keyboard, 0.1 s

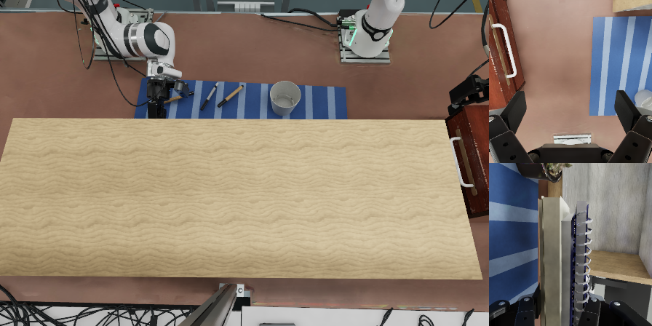R -302 896 414, -6 33 -94, 1 -94 -33, 45. L 477 554 301, -1 100 -4, -100 0 7, 88. Camera 1034, -1 95 32, 100 1 0

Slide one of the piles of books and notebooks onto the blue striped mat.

R> a4 f13 x39
